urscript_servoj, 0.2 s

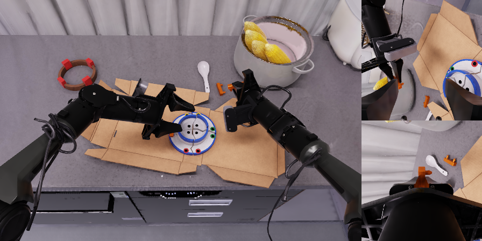R joints 14 88 -52 -36 -7 -62, 440 -177 153, 88 27 -40, -35 -23 -91, 11. L joints -22 99 -76 -67 55 -13, 323 -19 182, 11 -87 -48, -30 43 -85, 65. Camera -8 -2 711, 52 -2 -85, -3 -100 0
servoj([0.2361, 1.5394, -0.9090, -0.6347, -0.1269, -1.0798]) # right
rq_move(224) # right
servoj([-0.3923, 1.7334, -1.3310, -1.1664, 0.9674, -0.2227]) # left
rq_move(63) # left

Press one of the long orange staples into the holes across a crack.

servoj([0.2294, 1.4599, -0.8198, -0.7803, -0.3753, -1.3516]) # right
rq_move(255) # right
servoj([-0.4042, 1.7037, -1.3239, -1.2326, 1.0454, -0.2262]) # left
rq_move(61) # left
